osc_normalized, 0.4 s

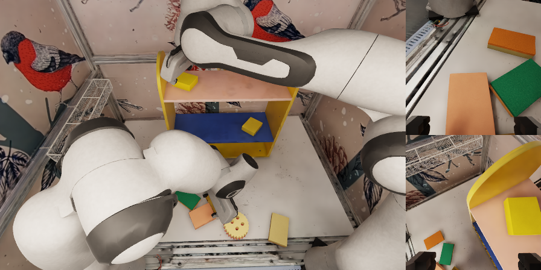R 465 137 543, 17 30 -94, 87 -50 0, 77. L 212 52 95, -19 47 -86, 93 37 0, 77. Camera -88 73 894, 64 0 -77, -1 -100 -1

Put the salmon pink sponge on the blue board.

[0.000, 0.000, 0.000, 0.000, 0.000, 0.000, -1.00, -0.017, -0.004, -0.063, -0.021, -0.005, 0.074, -1.00]
